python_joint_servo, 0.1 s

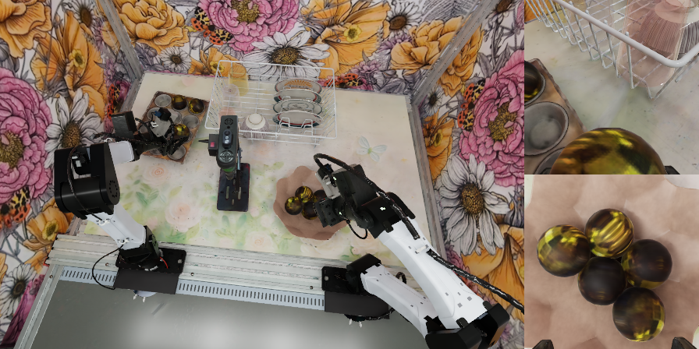R joints 33 51 47 -59 0 0, 178 -190 151, 38 25 -89, 55 -84 0, 69. L joints 17 98 45 8 52 37, 402 295 103, 66 -61 -43, -68 -73 0, 57. Camera -133 -23 895, 46 3 -89, 10 -99 2
right.servo_j([0.579, 0.889, 0.816, -1.028, 0.000, -0.001])
right.gripper.move(0.069)
left.servo_j([0.304, 1.705, 0.787, 0.147, 0.908, 0.651])
left.gripper.move(0.057)

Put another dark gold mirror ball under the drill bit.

right.servo_j([0.579, 0.889, 0.816, -1.030, 0.001, -0.001])
right.gripper.move(0.070)
left.servo_j([0.304, 1.705, 0.788, 0.147, 0.908, 0.651])
left.gripper.move(0.055)
